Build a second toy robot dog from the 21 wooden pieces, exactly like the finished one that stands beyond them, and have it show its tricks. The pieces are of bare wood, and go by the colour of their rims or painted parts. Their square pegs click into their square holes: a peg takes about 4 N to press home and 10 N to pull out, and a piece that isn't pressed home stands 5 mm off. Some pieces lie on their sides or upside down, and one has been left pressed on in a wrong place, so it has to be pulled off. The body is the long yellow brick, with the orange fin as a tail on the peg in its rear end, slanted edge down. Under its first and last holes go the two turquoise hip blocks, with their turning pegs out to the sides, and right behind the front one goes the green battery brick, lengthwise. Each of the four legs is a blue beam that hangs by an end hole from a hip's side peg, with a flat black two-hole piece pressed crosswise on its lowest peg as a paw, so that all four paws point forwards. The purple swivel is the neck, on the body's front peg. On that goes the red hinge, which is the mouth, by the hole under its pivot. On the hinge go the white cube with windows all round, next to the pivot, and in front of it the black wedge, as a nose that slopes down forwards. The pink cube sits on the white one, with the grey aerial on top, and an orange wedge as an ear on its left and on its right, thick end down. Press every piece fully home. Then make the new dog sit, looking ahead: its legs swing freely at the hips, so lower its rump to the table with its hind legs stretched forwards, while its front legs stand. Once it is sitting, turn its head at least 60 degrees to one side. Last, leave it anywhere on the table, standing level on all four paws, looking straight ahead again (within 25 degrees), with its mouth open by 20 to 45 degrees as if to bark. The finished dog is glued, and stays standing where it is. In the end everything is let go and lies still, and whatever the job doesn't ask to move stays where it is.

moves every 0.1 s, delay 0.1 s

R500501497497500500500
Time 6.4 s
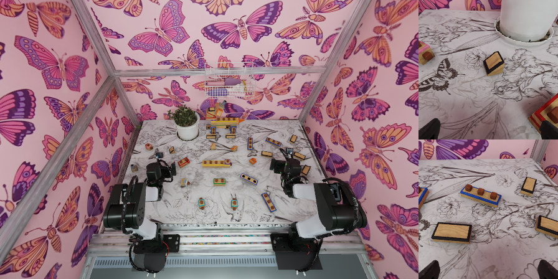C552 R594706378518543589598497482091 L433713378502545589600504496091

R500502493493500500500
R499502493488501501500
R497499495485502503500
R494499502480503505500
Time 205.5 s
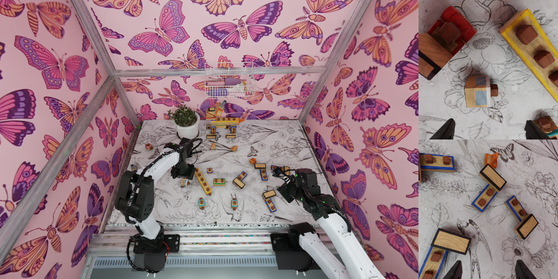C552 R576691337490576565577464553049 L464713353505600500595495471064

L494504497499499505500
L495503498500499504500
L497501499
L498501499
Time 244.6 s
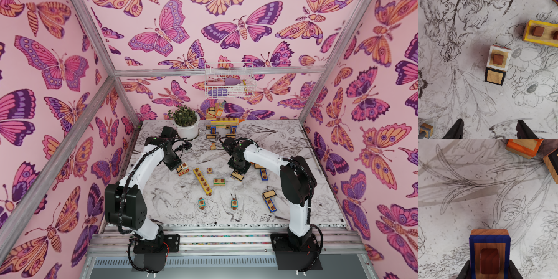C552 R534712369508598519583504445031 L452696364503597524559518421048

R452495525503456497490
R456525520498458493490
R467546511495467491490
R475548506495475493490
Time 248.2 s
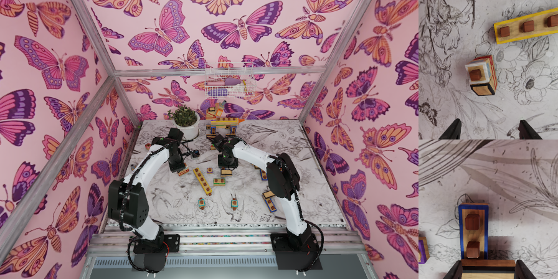C552 R519717374502598518600498496049 L459698362505598521523520405053

R552469482503516507500 L532515485494551507500
R552472479503515507500 L532513486495551507500
R554470476503515507500 L532513485494551507500
R555468476504515508500 L531514485494551508500
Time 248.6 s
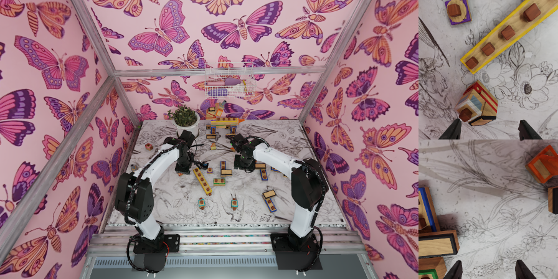C552 R541708366502599517598502479049 L471704358506599513468515406053

R557468476504515508500 L530514485493551508500
R558470474503515508500 L529515484493550508500
R553473475502514506500 L525513485494544508500
R547477476502511505500 L522512486495538507500
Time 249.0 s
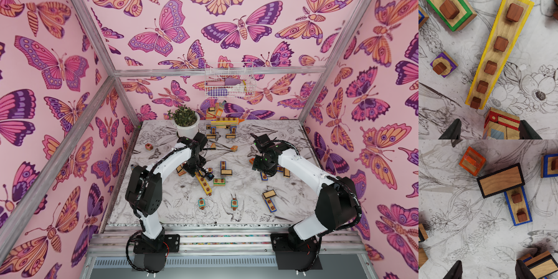C552 R562700358498598521592510462049 L481708355505600507427508432053

R535482481501508504500 L514513489496527506500
R526486484501505503500 L509516491497519505500
R516489489501503502500 L502516491497510504500
R511491492502502502500 L499516492497506504500
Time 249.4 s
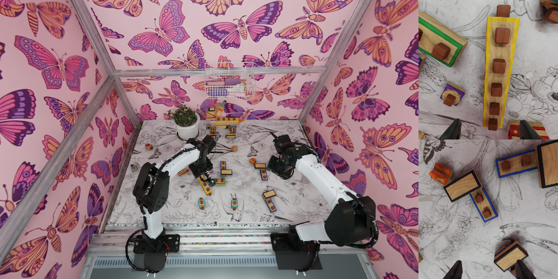C552 R575695354497597523586514452049 L487711353503600504412504453053

R505492494 L497514491496503503500
R502493495 L496512490496502504500
R500493496 L496511490496502504500
R500494496 L496510489496502503500
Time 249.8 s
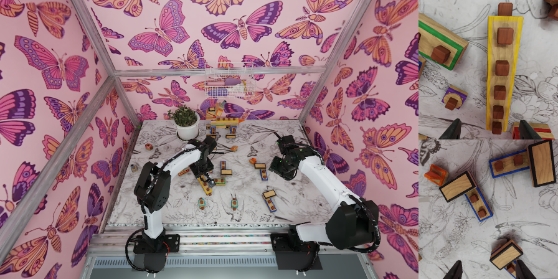C552 R577695353497597523586514451049 L487712353503600505411504455053

R500493497 L496510489496502503500
R500493497 L496509489496502503500
R500494498 L497507491497502503500
R500496498 L498504494498501502500
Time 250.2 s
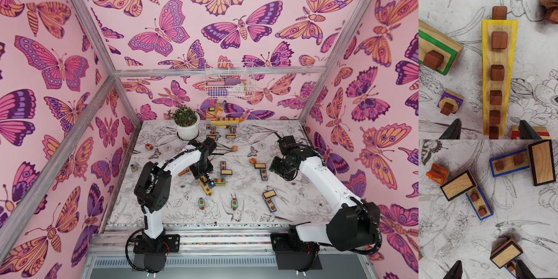C552 R577694352496597524586515451049 L487714352501600503410503456053

L497503496
L497501497
L498500498
hold
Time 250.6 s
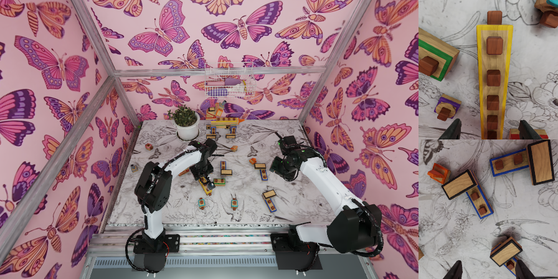C552 R577693352496597524586516451049 L486714351500600502410501457053

hold
hold
hold
hold
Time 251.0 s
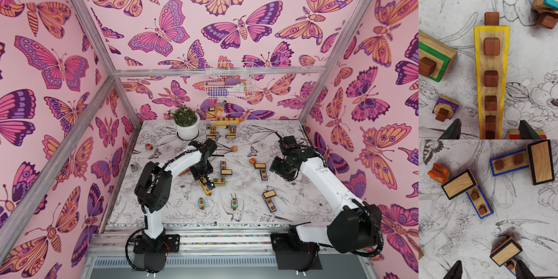C552 R577693351496597524586516451049 L486714351500600502410501457053

L501507503501500499500
L503514505503500498500
L503524505503500498500
L504529506503501498500
L504526507502500498500
L504522507
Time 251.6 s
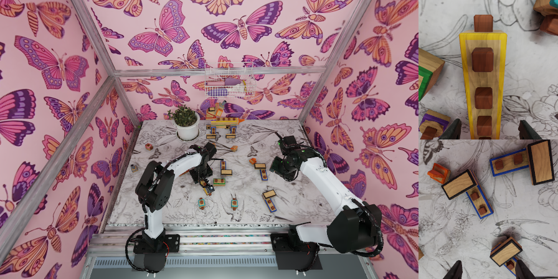C552 R577693351496597524586516451049 L485722349499600500410499457053

L504514506502500498500
L503510504
L503505504
L503503503
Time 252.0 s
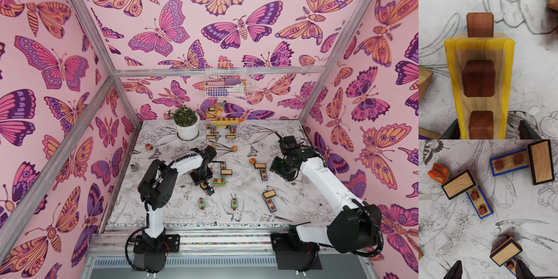C552 R577693351496597524586516451049 L485727349499600500410499457053

L503501504
L504500504
L503500504
L503500504
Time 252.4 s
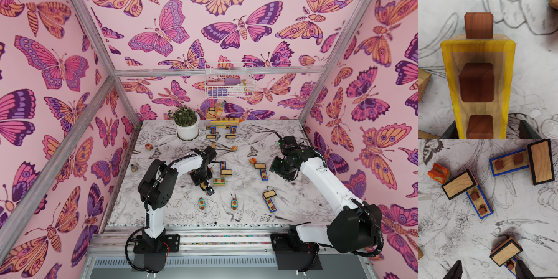C552 R577693351496597524586516451049 L485727349499600500410499457053

L502500503
L502500502
hold
hold
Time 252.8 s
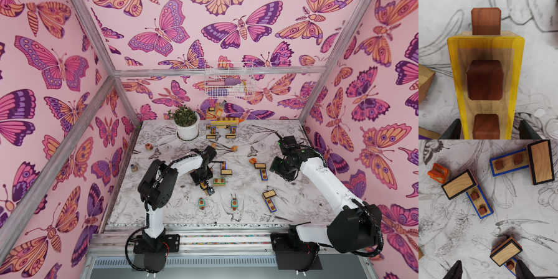C552 R577693351496597524586516451049 L486727350500600502410501457053

hold
hold
L500500499499500500460
L500500499499500500460
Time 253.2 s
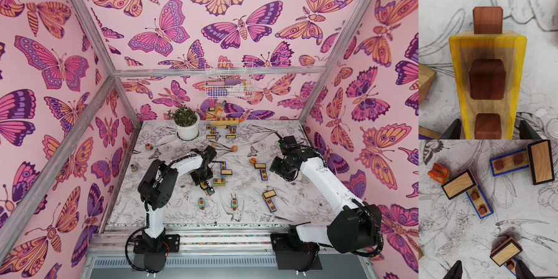C552 R577693351496597524586516451049 L486727350500600502410501457043

L500499499499500500466
L500499499499500501470
L500499499499500501469
L500499499499500501469
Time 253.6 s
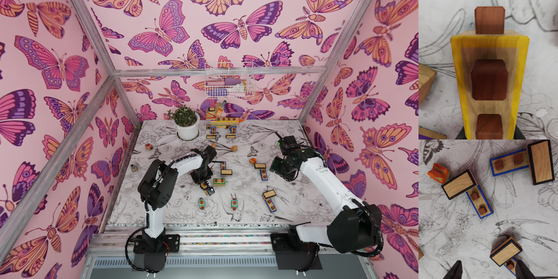C552 R577693351496597524586516451049 L486727350500600502409501457031

L497491495498499502490
L494483491496498503490
L498469491496491503490
L503456495498485502490
L514447501500475501490
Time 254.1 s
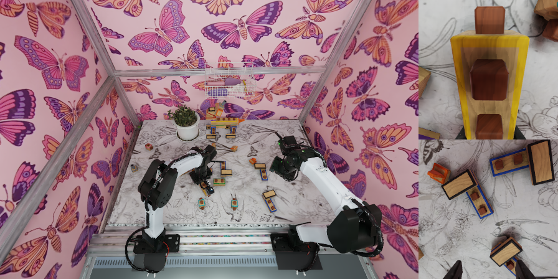C552 R577693351496597524586516451049 L485724348497600497411496455031

L520444502501467501490
L526449502501462500490
L527460501500459501490
L529475502499456501490
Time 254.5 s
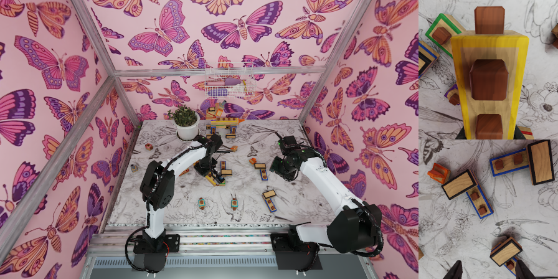C552 R577693351496597524586516451049 L493706353499600501426500432031

L532483505499454500490
L536493509500453498490
L539501512502453497490
L537512512502460496490
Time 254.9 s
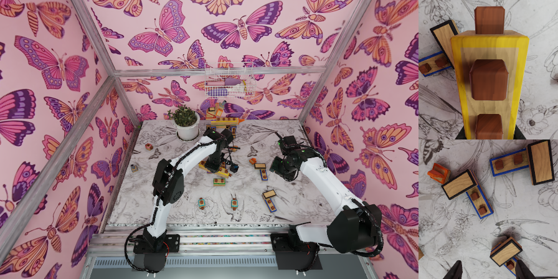C552 R577693351496597524586516451049 L505702357500600500459500409031

L535520512503467496490
L524521509503478497490
L518519510504488496490
L511511508504494497490
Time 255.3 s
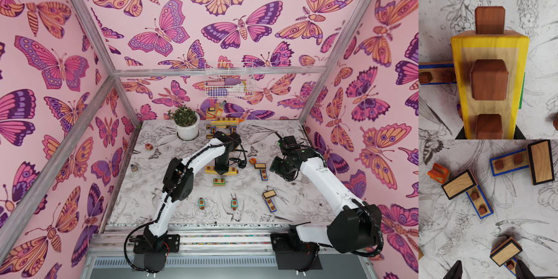C552 R577693351496597524586516451049 L512709358498600499484499401031

L506509504503497498490
L505505503503497498490
L505504503502498498490
L506500504503498498490
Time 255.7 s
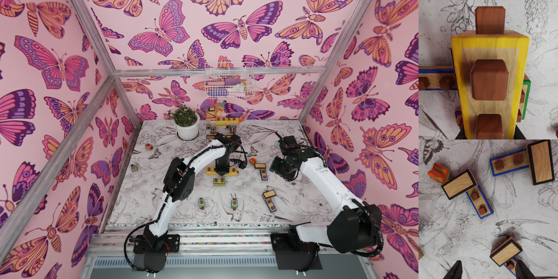C552 R577693351496597524586516451049 L513713359499600499488499401031

L506498505503498497490
L506498505503498497490
L506498505503498497490
L505498504503498498490
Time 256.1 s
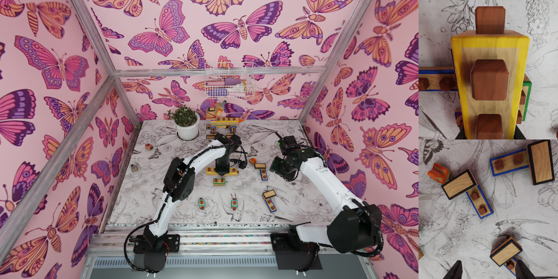C552 R577693351496597524586516451049 L513713359499600500488499401031

L503498502
L502498500
L501498499
L500497500
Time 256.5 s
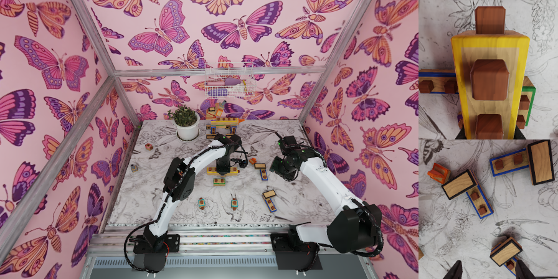C552 R577693351496597524586516451049 L514713360501600501490501400031

L499497500
L499497501
L499497501
L499496501
L499496501
L499497501
L500493493
L500490484502499499490
L501492479
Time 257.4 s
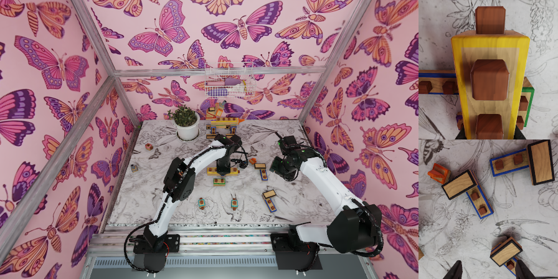C552 R577693352496597524586516451049 L514713359500600501490501400031

L503494479
L504500487502500498490
L502506492
L500509497
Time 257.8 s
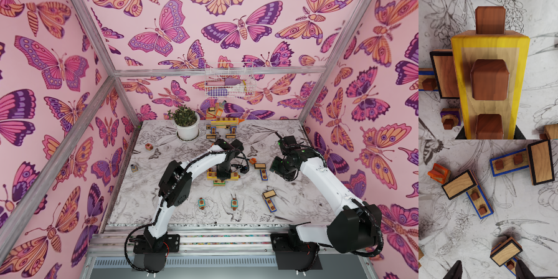C552 R577693352496597524586516451049 L514712351501600501489501401031

L500508499500500500490
L501504501
L502501501
L502501501
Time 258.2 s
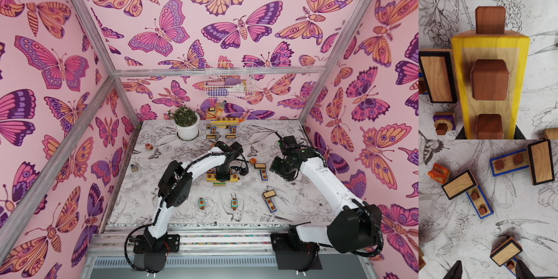C552 R577693352496597524586516451049 L514714350500600501490501401031

hold
hold
L501503500
L501505500
L501504500
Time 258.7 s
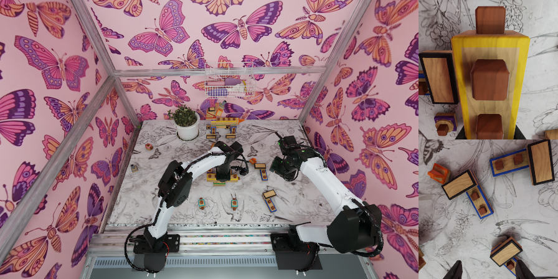C552 R577693352496597524586516451049 L514715351501600501490501401031

L501503500
L501502500
L501502499
L501502499
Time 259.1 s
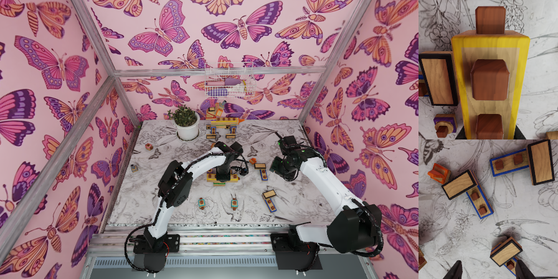C552 R577693352496597524586516451049 L514715351501600502489502401031

L500502499
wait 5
L500504500499500501490
L500506500
L500509500498500502490
L500511500498500502490
L500511500498500502490
L500511500498500502490
L500511500498500502490
L500511500498500502490
L500508500
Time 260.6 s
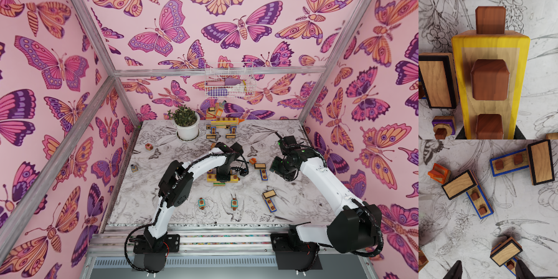C552 R577693352496597524586516451049 L514717351500600501489501401031

L501504501
L501500501
hold
L498512497497500503490
L495524493495499505490
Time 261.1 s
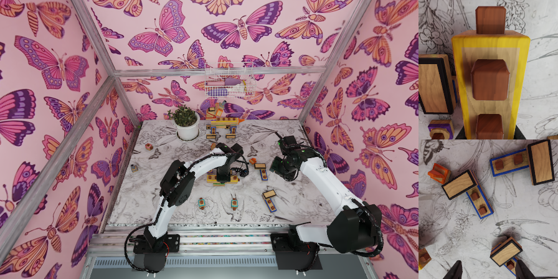C552 R577693352496597524586516451049 L514718350499600500489500401031

L493531490493499506490
L491537488492499507490
L491535488492500507490
L491533487493500507490
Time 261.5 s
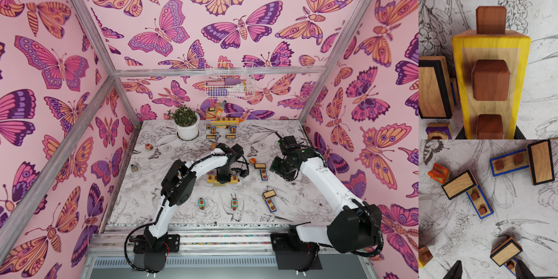C552 R577693352496597524586516451049 L514719351498600499490499401031

L491533487493500507490
L491533487493500507490
L495516494497500503490
L500500500502500499490
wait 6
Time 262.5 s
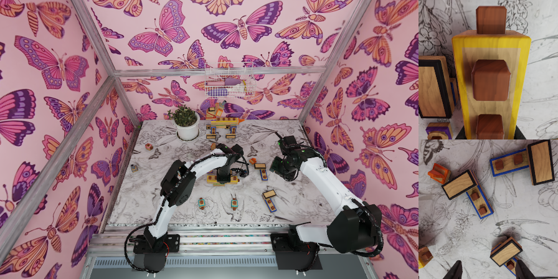C552 R577693352496597524586516451049 L514719350498600500490500401031

hold
hold
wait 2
R499500508 L496493497498499502490
R498500515 L494485495497498503490
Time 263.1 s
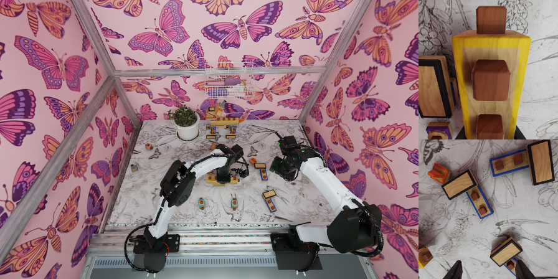C552 R577693352496597524586516451049 L514719350498600501490501401031

R496501527 L503477489498498502490
R494503535 L512468482499497501490
R494504533 L530469469
R496503527 L540474458500499498490
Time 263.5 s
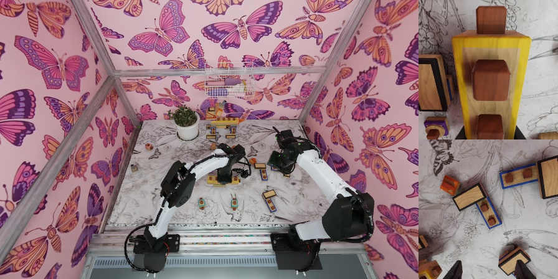C552 R575692360496597524586516451049 L516716347497600500491500400031

R498503516 L544479451
R499503510 L543483450499499500490
R499504505 L540486459499499499490
R500504502 L537487465500500498490
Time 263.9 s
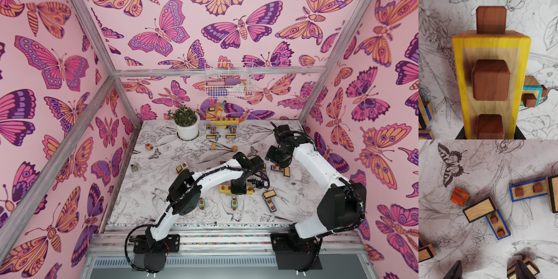C552 R574692366496597525586517451049 L532711332499600502487502401031

R500505500 L523496479
R500504500 L514503490500499498490
R500505500 L503505498499498500490
R500505500 L499506500
